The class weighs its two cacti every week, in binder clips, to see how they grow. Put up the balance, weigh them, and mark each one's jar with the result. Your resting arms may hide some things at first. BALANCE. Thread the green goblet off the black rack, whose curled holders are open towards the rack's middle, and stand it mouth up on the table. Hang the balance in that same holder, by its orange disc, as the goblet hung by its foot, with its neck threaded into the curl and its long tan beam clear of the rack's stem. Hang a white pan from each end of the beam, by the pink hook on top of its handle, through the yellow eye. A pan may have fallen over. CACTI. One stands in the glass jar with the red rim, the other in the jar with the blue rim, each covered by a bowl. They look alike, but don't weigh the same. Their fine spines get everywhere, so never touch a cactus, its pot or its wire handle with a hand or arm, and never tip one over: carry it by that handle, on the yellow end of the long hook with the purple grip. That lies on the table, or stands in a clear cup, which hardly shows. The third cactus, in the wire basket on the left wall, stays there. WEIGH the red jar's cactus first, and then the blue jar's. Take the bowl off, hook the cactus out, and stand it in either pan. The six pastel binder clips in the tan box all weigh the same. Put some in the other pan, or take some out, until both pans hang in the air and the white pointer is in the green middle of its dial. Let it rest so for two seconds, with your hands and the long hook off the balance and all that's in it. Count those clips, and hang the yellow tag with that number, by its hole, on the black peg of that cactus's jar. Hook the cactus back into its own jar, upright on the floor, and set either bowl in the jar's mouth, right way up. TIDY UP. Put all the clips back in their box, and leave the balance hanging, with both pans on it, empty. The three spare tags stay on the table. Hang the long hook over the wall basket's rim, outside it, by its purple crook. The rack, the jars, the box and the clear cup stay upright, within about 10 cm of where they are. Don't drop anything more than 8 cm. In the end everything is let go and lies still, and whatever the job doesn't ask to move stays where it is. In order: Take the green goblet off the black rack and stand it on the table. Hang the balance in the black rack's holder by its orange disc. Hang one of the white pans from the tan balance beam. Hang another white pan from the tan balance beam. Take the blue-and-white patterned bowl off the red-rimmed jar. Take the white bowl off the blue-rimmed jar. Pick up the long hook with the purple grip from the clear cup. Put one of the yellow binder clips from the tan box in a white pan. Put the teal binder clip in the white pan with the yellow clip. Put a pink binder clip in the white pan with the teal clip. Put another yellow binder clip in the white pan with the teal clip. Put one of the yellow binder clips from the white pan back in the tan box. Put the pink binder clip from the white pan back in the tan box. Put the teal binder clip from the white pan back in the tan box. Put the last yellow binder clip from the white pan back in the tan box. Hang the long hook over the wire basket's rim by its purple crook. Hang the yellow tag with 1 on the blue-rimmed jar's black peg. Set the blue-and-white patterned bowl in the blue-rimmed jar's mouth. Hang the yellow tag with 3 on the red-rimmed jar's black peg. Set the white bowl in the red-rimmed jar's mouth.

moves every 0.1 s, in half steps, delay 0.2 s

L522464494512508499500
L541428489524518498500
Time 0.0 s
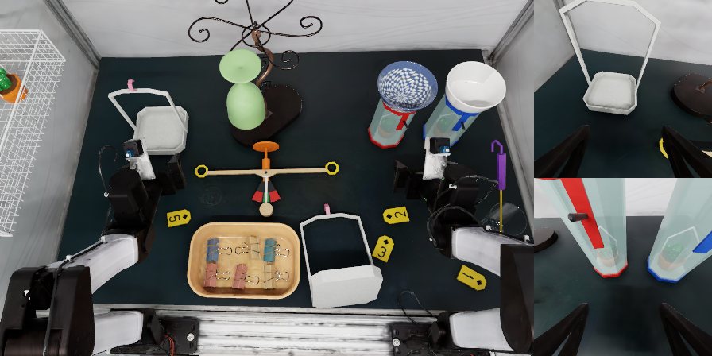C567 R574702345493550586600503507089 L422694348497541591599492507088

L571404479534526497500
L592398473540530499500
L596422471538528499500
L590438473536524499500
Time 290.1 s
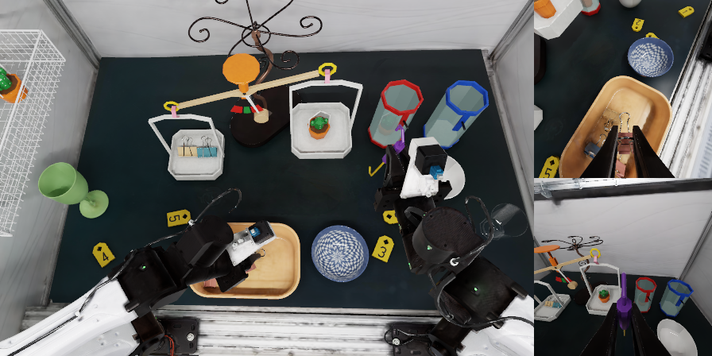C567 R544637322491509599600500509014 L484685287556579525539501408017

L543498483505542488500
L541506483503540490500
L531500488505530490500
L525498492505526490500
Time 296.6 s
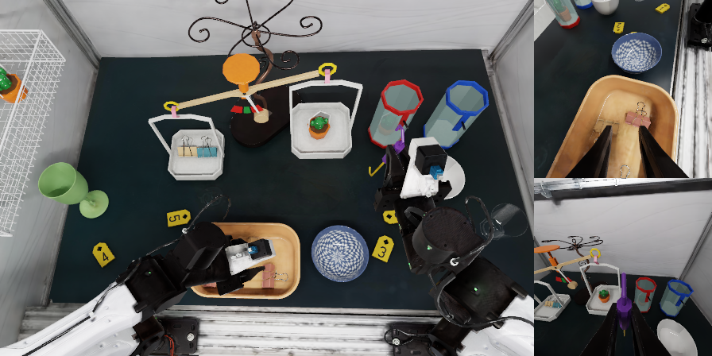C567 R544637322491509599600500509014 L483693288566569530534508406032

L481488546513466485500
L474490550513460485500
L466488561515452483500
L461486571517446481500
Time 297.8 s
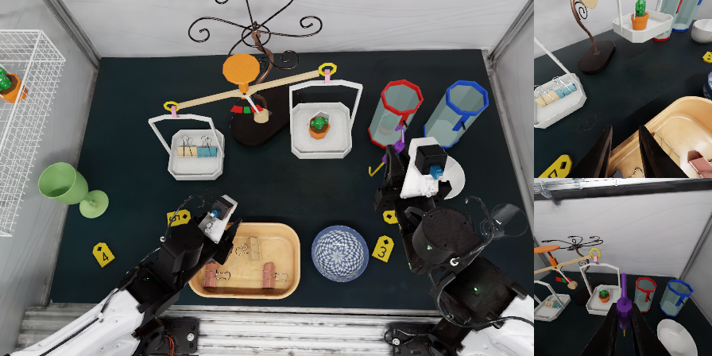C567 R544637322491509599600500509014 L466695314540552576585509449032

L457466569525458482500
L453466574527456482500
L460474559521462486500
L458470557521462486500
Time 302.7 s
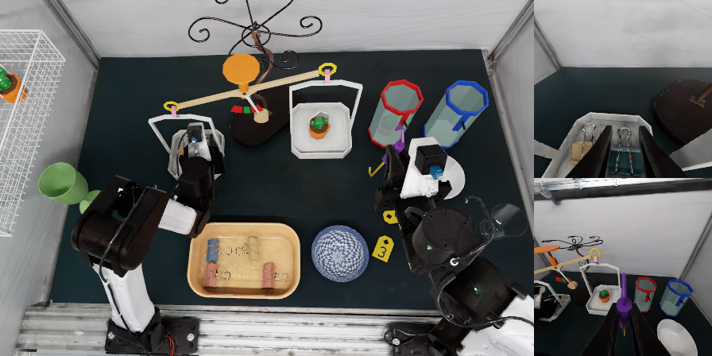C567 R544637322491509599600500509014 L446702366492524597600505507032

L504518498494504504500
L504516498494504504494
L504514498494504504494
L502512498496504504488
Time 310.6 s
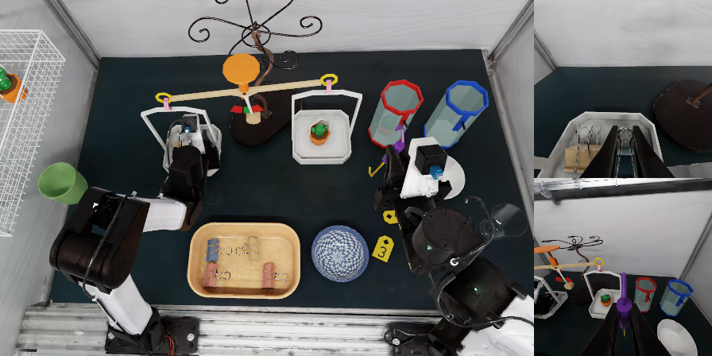C567 R544637322491509599600500509014 L445696367496530595600504503017

L495452458
L496452452
L496454444
L495456436
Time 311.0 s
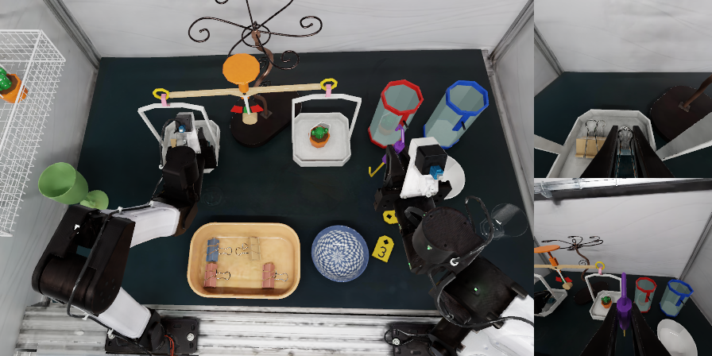C567 R544637322491509599600500509014 L445687362497529596600504502017

L494472420
L493484410
L490494425
L490496425500498498500
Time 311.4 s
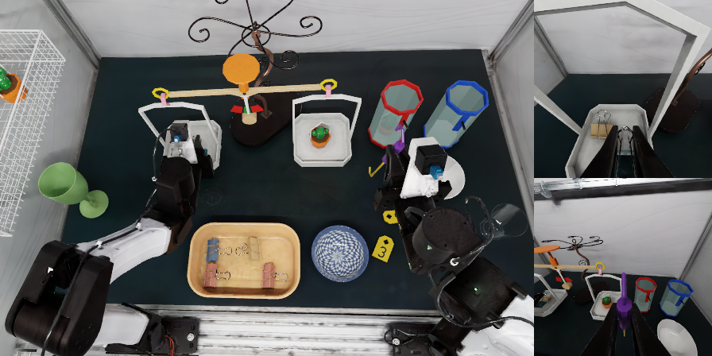C567 R544637322491509599600500509014 L445683352497528596600504501017

L492494422500498498500
L494494422
L511494433498508500500
L524500442494516504500
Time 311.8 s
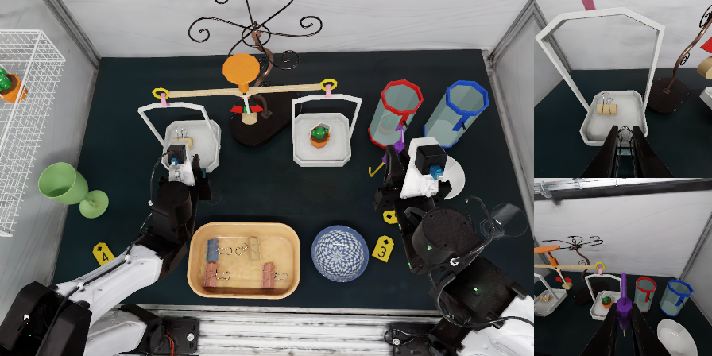C567 R544637322491509599600500509014 L446682339499529596600504500017

L546506442490530507500
L560504441487538509500
L549506456488534507500
L555504454489536509500
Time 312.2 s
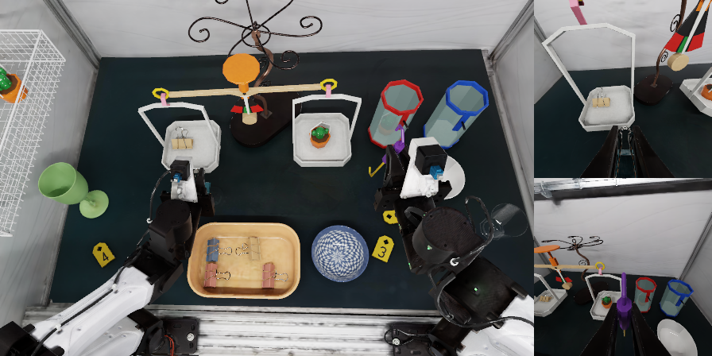C567 R544637322491509599600500509014 L452680331510530595599505488017

L563496451489540509500
L559488456492536507500
L563476455494540504500
L565474453494542504500
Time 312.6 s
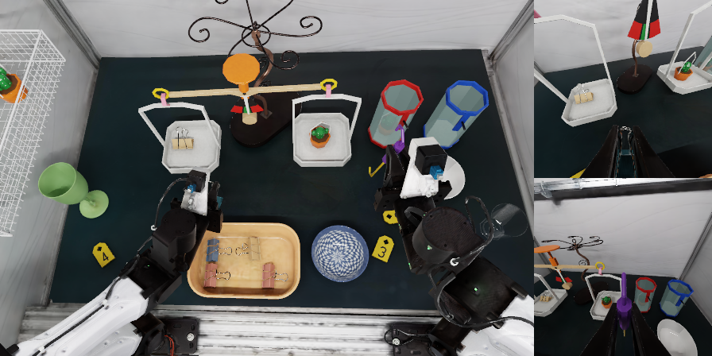C567 R544637322491509599600500509014 L462681323527537589594508468017

L557476460496536502500
L561474455496542502500
L564476449494546502500
L551476458496538500500
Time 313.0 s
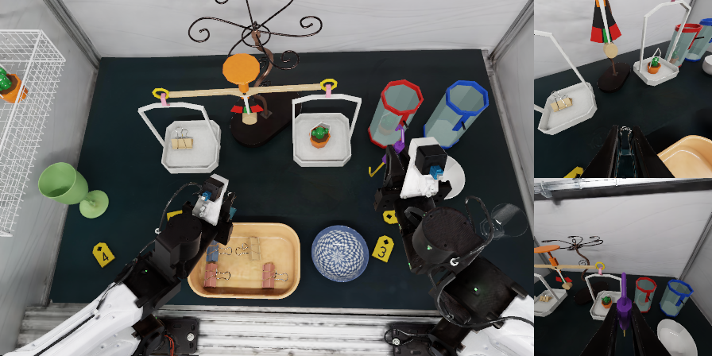C567 R544637322491509599600500509014 L470680317541542581587509451017

L557474456498542500500
L559476452496546502500
L566478447496554502500
L570480445496558502500
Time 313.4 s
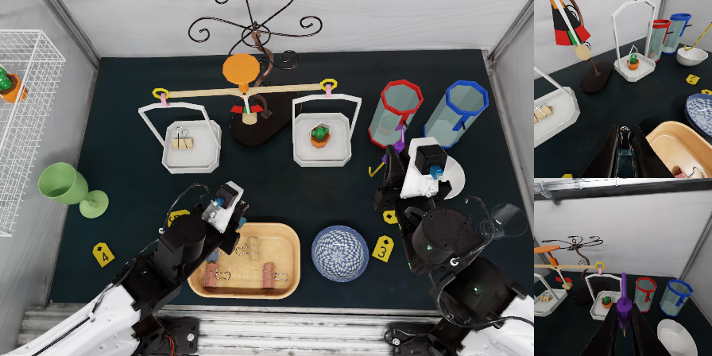C567 R544637322491509599600500509014 L478678311555546570575508435017

L564490447494560502500
L562496445494562502500
L558498448494562502500
L554498450496564502500
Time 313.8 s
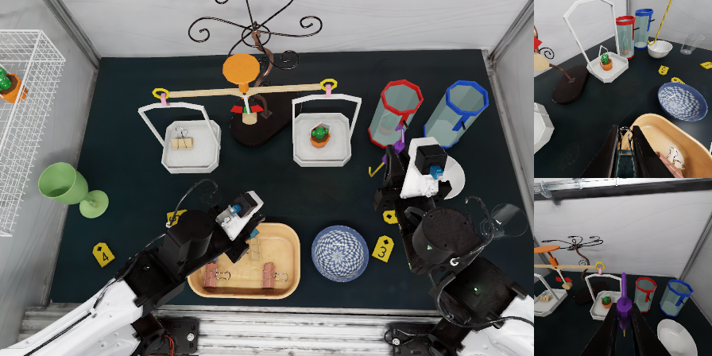C567 R544637322491509599600500509014 L487679305568551553558507419017

L547502456496564500500
L539506461498562500500
L531510464498560498500
L528508466498556498500
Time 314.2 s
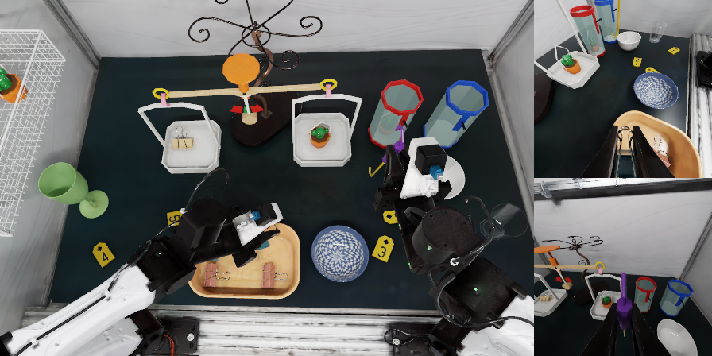C567 R544637322491509599600500509014 L494684300578557526530503405017

L522502472500550496500
L516490477502536494500
L510488479501532492500
L509490481500528494500
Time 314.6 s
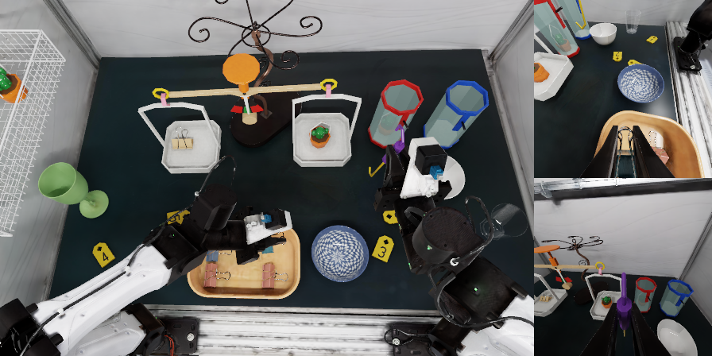C567 R544637322491509599600500509014 L497688297580559510512501401017

L509494487500526494500
L509498487498526496500
L507498485498526496500
L505494488498524494500
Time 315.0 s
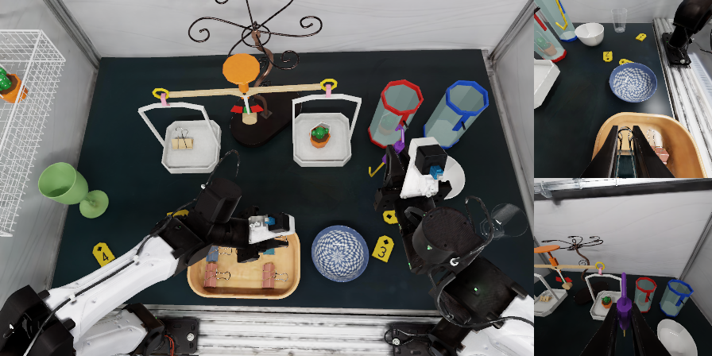C567 R544637322491509599600500509014 L498690296580560500500500400017

L503490488500518494500
L501486488499512492500
L501482490499510492500
L501482492497508492500
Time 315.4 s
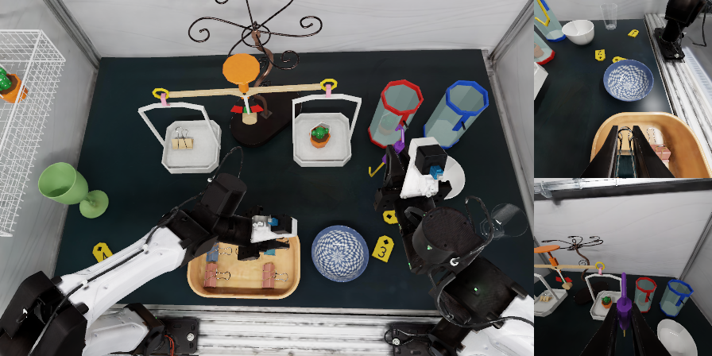C567 R544637322491509599600500509014 L498692295579561495494500400017

L501482492497506492500
L502482494497506492500
L502484494498504494500
L502486496
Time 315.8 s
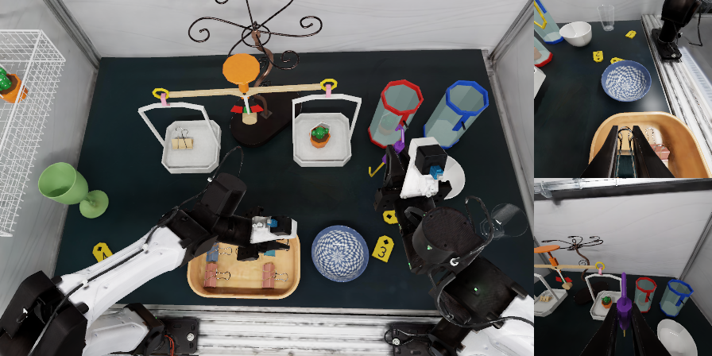C567 R544637322491509599600500509014 L499691295580559493492499400017

L500490498
L500494498
L498494500
L500494500
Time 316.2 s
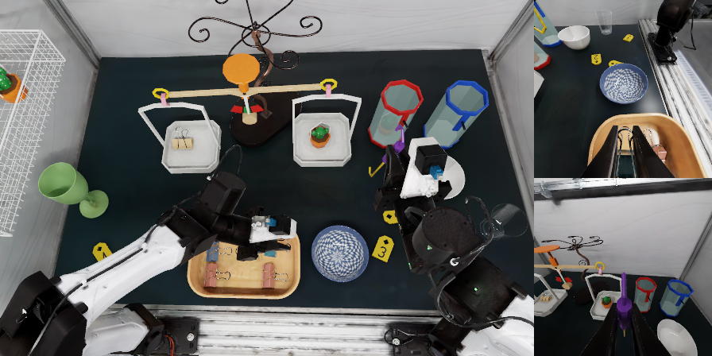C567 R544637322491509599600500509014 L499690294581558491491498400017

hold
hold
hold
hold
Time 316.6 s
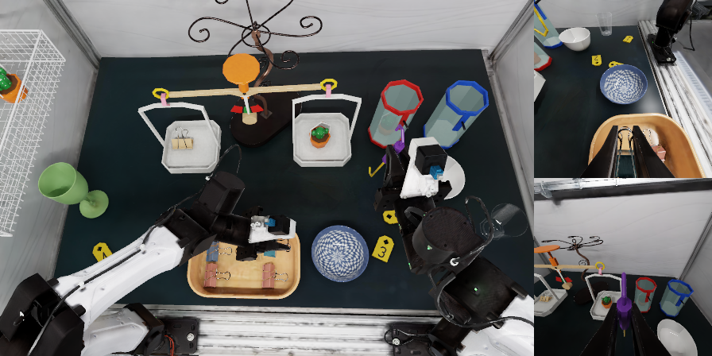C567 R544637322491509599600500509014 L499689294581558492491499400017

L500516502502502500500
L500532500502504500500
L498546500502508500500
L496562496498510502500
L494570494496510502500
L495566492498512502500
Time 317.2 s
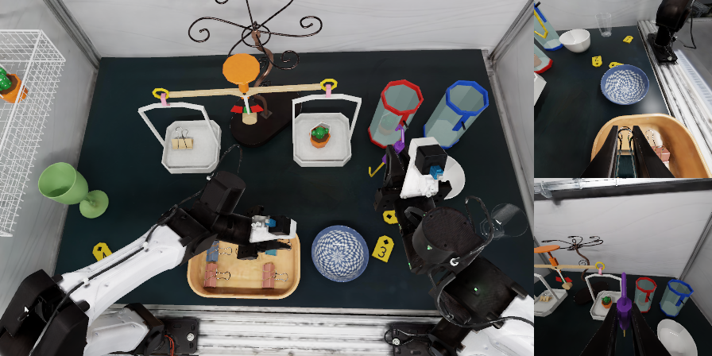C567 R544637322491509599600500509014 L499692295581558491488501401017

L495564490500512500500
L495562490500512500500
L495548490500508498500
L495532490500506498500
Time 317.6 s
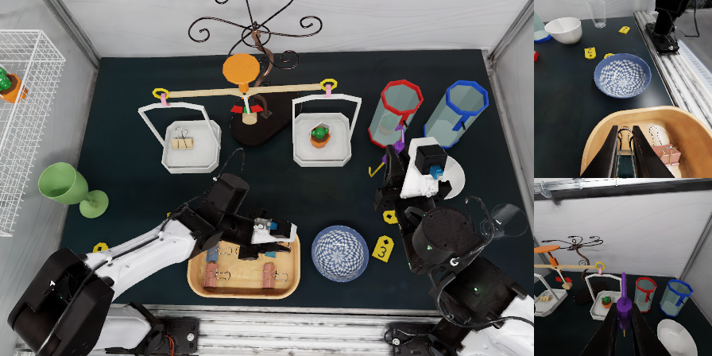C567 R544637322491509599600500509014 L499700295580558487483500401017

L495520490500504498516
L495518490498504500516
L493520490496502502511
L493520490494502502500
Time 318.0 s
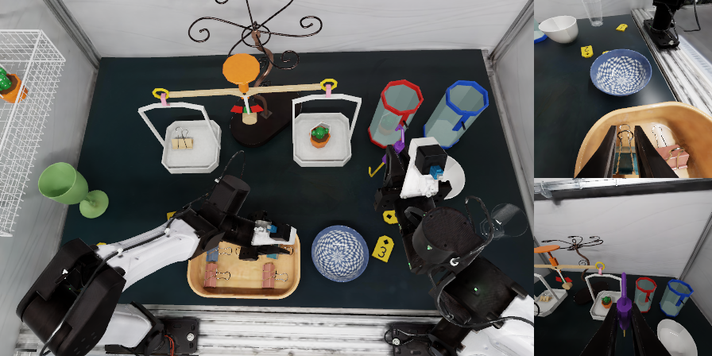C567 R544637322491509599600500509014 L499702295581557486481502402031

L493520490494500502500
L495516492
L498508494
L496508496
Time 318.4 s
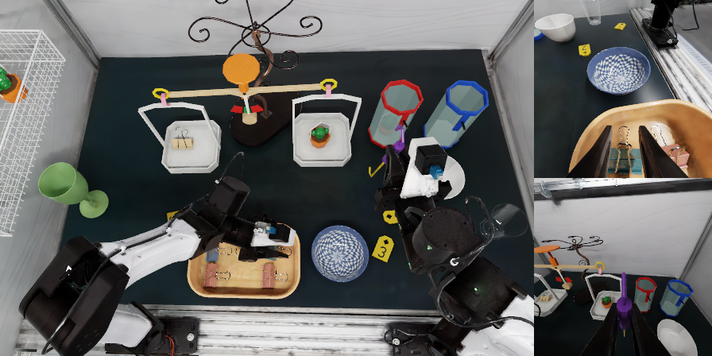C567 R544637322491509599600500509014 L499703294581557484480501402031

L482500499
L468490502
L460472505
L458456505
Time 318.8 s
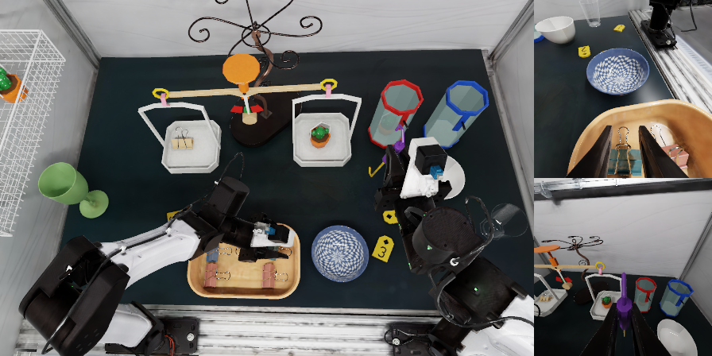C567 R544637322491509599600500509014 L497703294581556484480501402031

L474428502
L490402501
L500416498504504498500
L500446496
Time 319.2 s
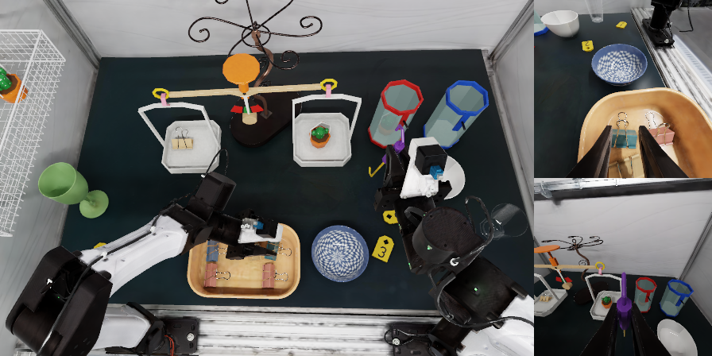C567 R544637322491509599600500509014 L492697295580558485482499402031

L495478490
L497486492
L500482498
L502480502
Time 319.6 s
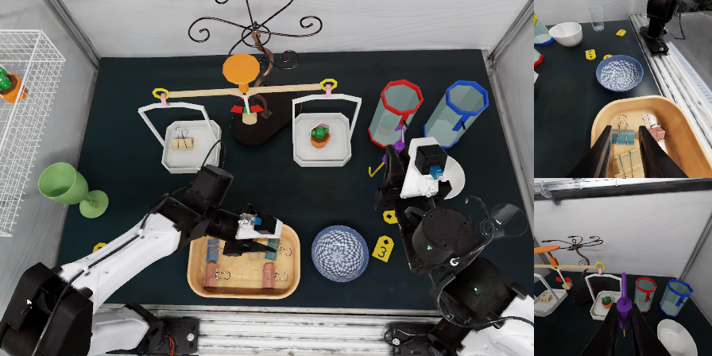C567 R544637322491509599600500509014 L492693295579559484482498402031

L504480502
L504480504504502496500
L504484504
L502492502
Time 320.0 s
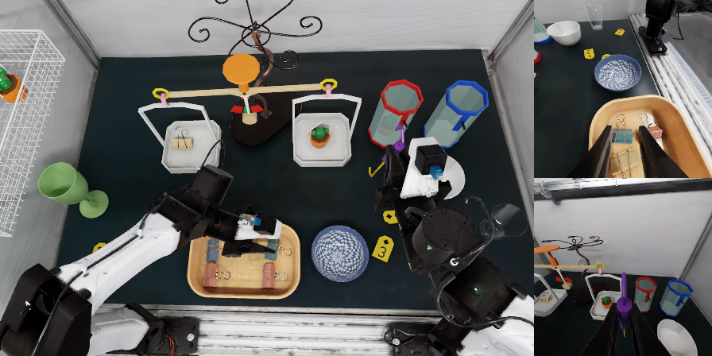C567 R544637322491509599600500509014 L492691295580558484481498402031

hold
hold
hold
R471506510500494498490
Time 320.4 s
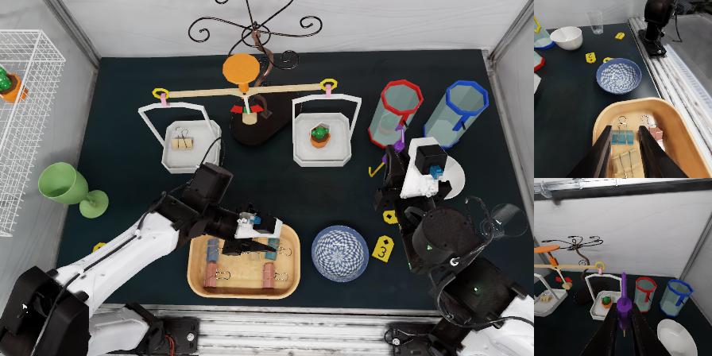C567 R544637322491509599600500509014 L492690295580558484481499402031

R443510520500490498490
R422512526500486498490
R421506542502484500490
R428492552506484506490
R444474550511484511490
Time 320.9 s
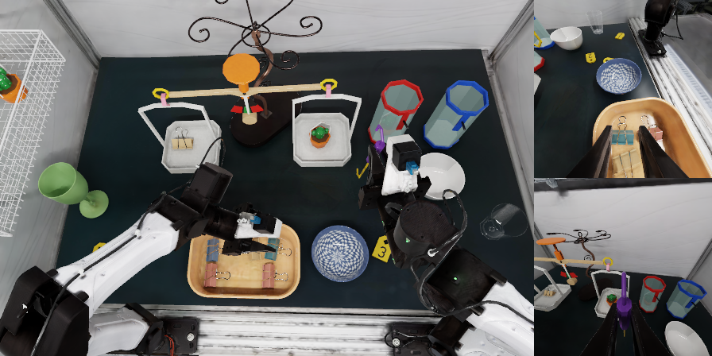C567 R533644326484515598599496516014 L492690295580558484481499402031

R456466557511488511490
R470468556511492509490
R478468552511494507490
R483474543508496505490
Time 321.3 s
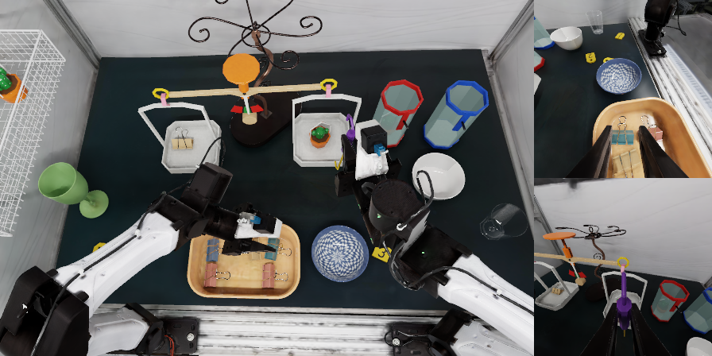C567 R525644335478513597598499522014 L492690295580558484481499402031

R489476537508498505490
R490476533506498506490
R494478527506498504490
R494480525506500504490
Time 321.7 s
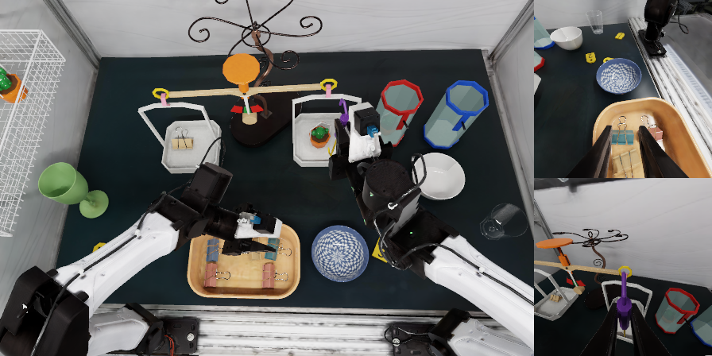C567 R523643340477512597597499523014 L492690295580558484481499402031

R496482522506500504490
R496484524
R498486524
R498482522
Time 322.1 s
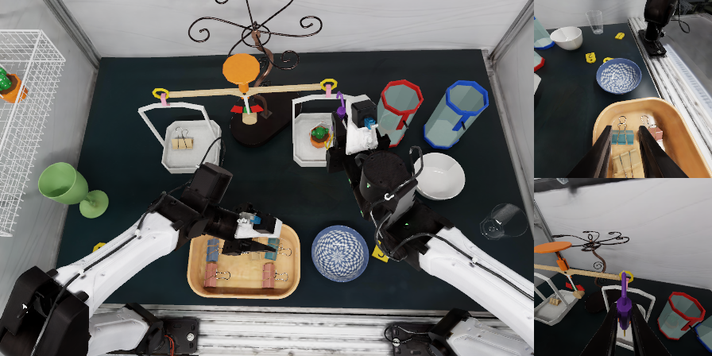C567 R522643343477512597597500523014 L492690295580558484481499402031

R497482516
R499484512
R501484510
R503486510
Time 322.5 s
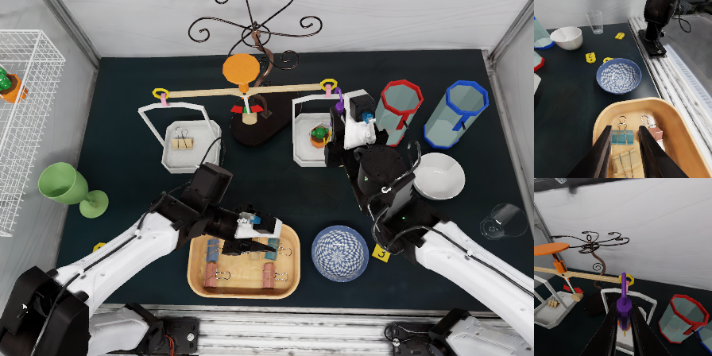C567 R522643345476511597597500524014 L492690295580558484481499402031

R503486508
R503486508
R500488506
R500492504
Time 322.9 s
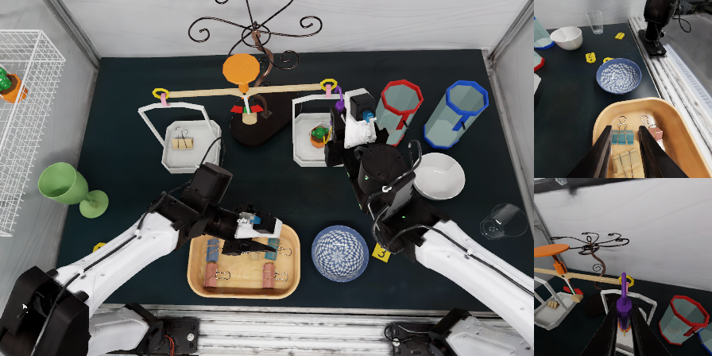C567 R522642345477510597597500523014 L492690295580558484481499402031

hold
hold
hold
hold
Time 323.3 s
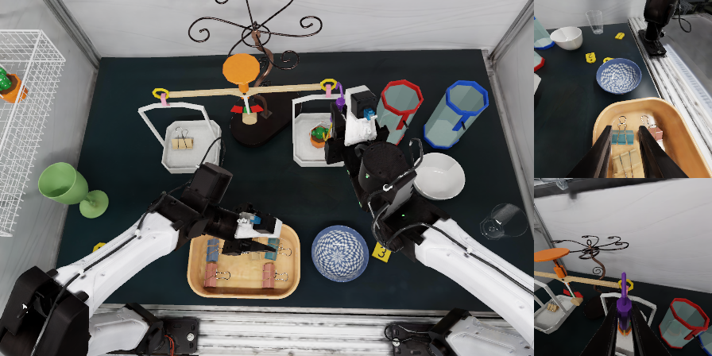C567 R522641346477509597597500523014 L492690295580558484481499402031

R499502508 L477502520502484498500
R497502516 L455502537504470496500
R496502522 L438502551506456494500
R494500523 L438494557507454491500
R494498523 L440494559509452491500
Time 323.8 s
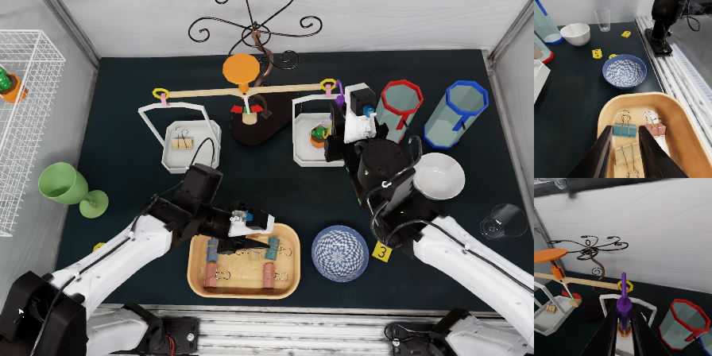C567 R522641349477509597597500523014 L484691300583556497496500400031

R494496521 L440494563509450491500
R493492519 L440496561509450491500
R495490516 L442494562510448493500
R495492510 L442492560510448493500
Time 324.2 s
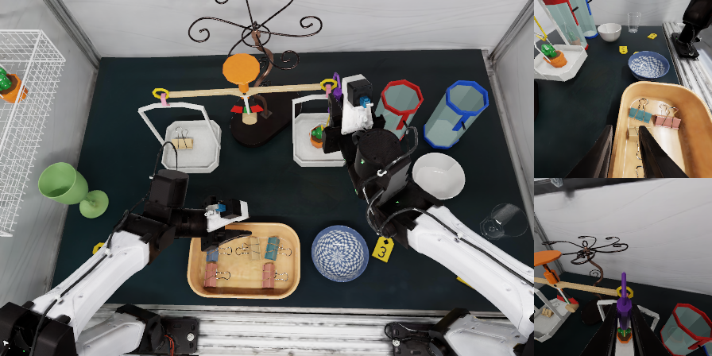C567 R521641352477509597597500523014 L475691306584552516518503402031

R498500504 L442490560510446493500
R498506500 L442488558512446493500
R498510500 L442488558512444493500
R500510500 L442488556512444493500
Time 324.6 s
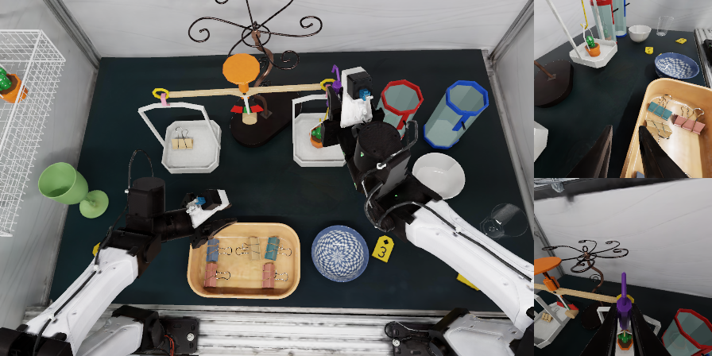C567 R521639353477508597597501523014 L466691313578549538542505409031

R500508498 L442486556512442493500
R500508498 L442484556514442493500
R500508498 L440482557514440493500
R500508498 L438482555516438493500
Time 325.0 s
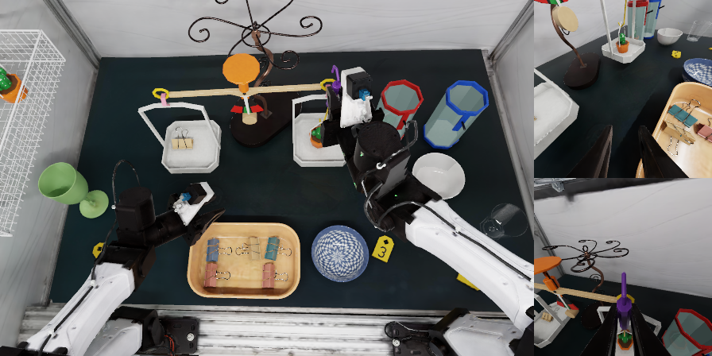C567 R521639353477508597597501523014 L459692319568546558563506422031

R500508498 L438480555516438493500
R500506498 L438480553516438493500
R500504500 L436478553518438493500
L436480551517438491500
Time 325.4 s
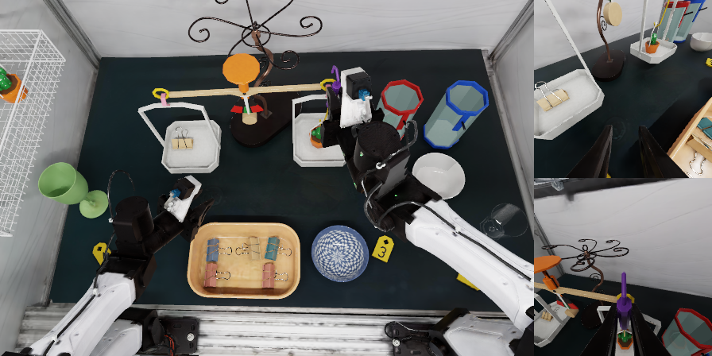C567 R521640353477509597597501523014 L450692325548542577583507444031

L437484549517438491500
L437482547519440491500
L441478543519444491500
L447474538521450490500
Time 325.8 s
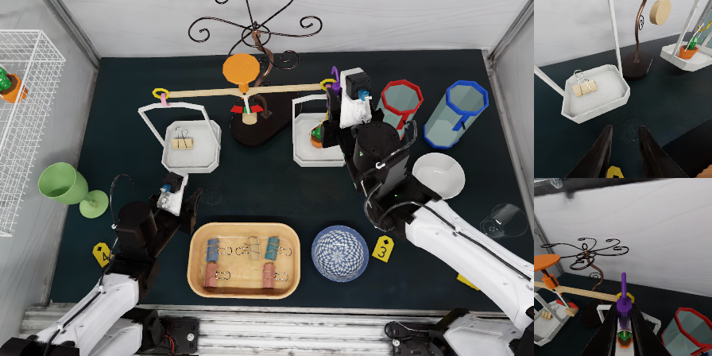C567 R521640353477509597597500523014 L444694330531540586593506464031

L454470533519458493500
L462472527519464493500
L466474525518470493500
L472478522516472493500
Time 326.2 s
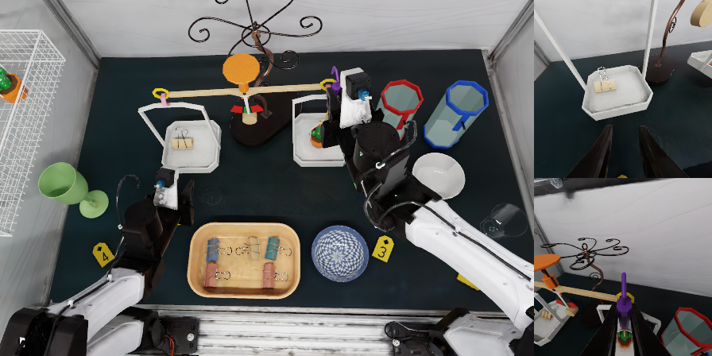C567 R521640353477509597597500523014 L438694334515536592598506482031

L473480518514474495500
L473478518514474495500
L477476516514478495500
L483476513514484495500
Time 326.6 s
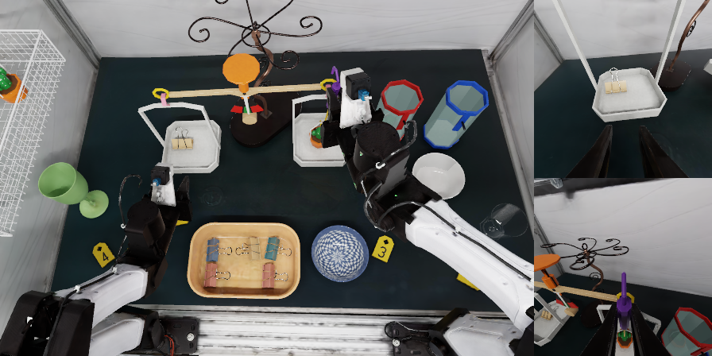C567 R521640353477509597597500523014 L435695336507534594599505491031

L489474513514488495500
L493476511512490497500
L493478509510490497500
L493480509510492497500
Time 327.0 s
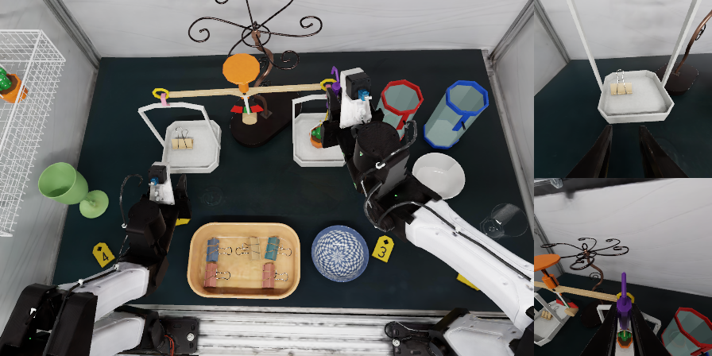C567 R521640353477509597597500523014 L433694336503532595600504495031

L494482506508494497500
L496486506506496498500
L498492504
L500494502
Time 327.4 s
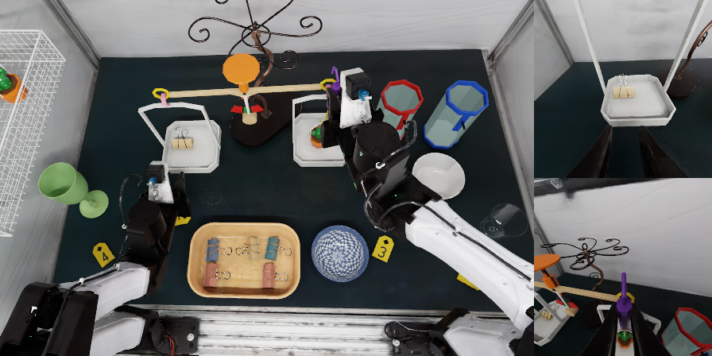C567 R521640353477509597597500523014 L433693337501529596600503498031

L502496502
hold
hold
hold
